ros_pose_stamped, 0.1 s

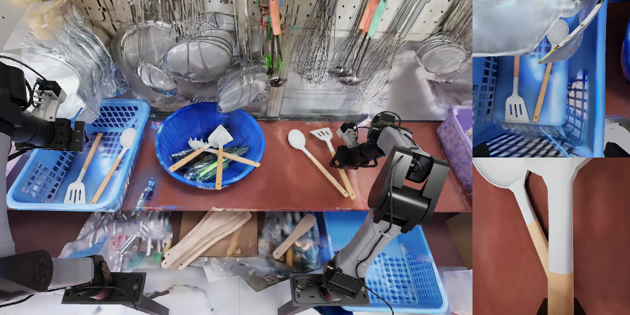R 378 -382 60, 27 36 -89, 15 -93 -33, 16. L 276 359 306, 48 2 -87, 0 -100 -3, 92. Camera -119 -38 825, 56 -1 -83, 1 -100 2
right_pose: {position: {x: 0.3778, y: -0.3815, z: 0.0599}, orientation: {x: -0.972, y: -0.050, z: -0.150, w: 0.176}}
right_gripper: {position: 0.0157}
left_pose: {position: {x: 0.2757, y: 0.3592, z: 0.3061}, orientation: {x: -0.968, y: 0.001, z: -0.250, w: 0.013}}
left_gripper: {position: 0.0920}

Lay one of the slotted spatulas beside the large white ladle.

right_pose: {position: {x: 0.4170, y: -0.3948, z: 0.0496}, orientation: {x: -0.958, y: -0.110, z: -0.175, w: 0.197}}
right_gripper: {position: 0.0000}
left_pose: {position: {x: 0.2756, y: 0.3591, z: 0.3061}, orientation: {x: -0.968, y: 0.001, z: -0.250, w: 0.013}}
